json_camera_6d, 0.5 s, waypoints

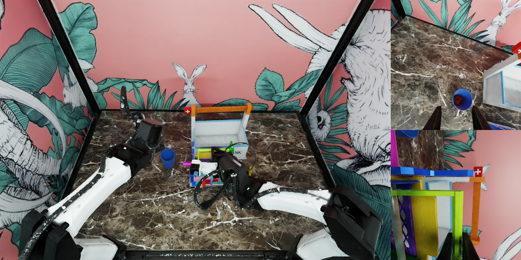R 70 80 827, -29 -53 80, 1 -84 -55, 10. L -163 35 807, -9 -20 98, 95 -32 2, 35. Camera 887, 1 -64 -76
{"right": {"position": [0.070, 0.080, 0.827], "rotation": [-0.958, 0.148, -0.246, 0.011, -0.838, -0.546], "gripper": 0.010}, "left": {"position": [-0.163, 0.035, 0.807], "rotation": [-0.312, -0.926, -0.213, 0.946, -0.323, 0.020], "gripper": 0.035}}

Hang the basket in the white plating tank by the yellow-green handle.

{"right": {"position": [0.070, 0.076, 0.801], "rotation": [-0.965, 0.190, -0.182, 0.016, -0.647, -0.762], "gripper": 0.000}, "left": {"position": [-0.163, 0.035, 0.807], "rotation": [-0.312, -0.926, -0.211, 0.946, -0.323, 0.022], "gripper": 0.036}}
